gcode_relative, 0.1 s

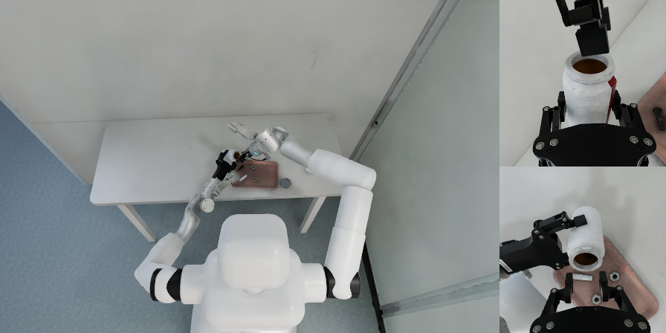R 552 33 169, 32 39 -86, 77 -64 0, 31. L 589 84 107, 90 -44 4, -29 -67 -69, 52. Camera -147 31 1257, 51 -3 -86, -1 -100 2

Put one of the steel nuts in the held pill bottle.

T1 G91 G1 X-3.1 Y-5.8 Z-10.2 A0.9 B-0.7 C0.5 S32.7
T2 G91 G1 X0.0 Y0.0 Z0.0 A0.0 B0.0 C0.0 S11.8
